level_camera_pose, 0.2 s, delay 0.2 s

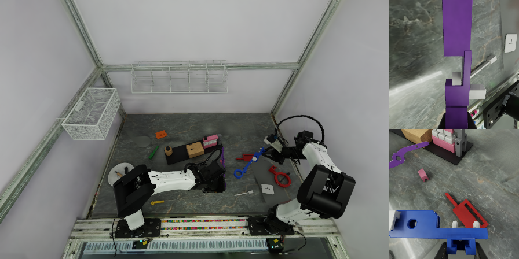R 383 718 436, -58 70 41, 59 1 81, 26. L 143 787 274, 58 81 8, 81 -56 -15, 16. Camera 871, 1 77 64, 100 -1 0
R596680359442570541559501581026 L536697318558581508581444485016

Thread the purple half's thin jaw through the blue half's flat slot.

R597670370452571552575502566014 L545688317576563518565425489000
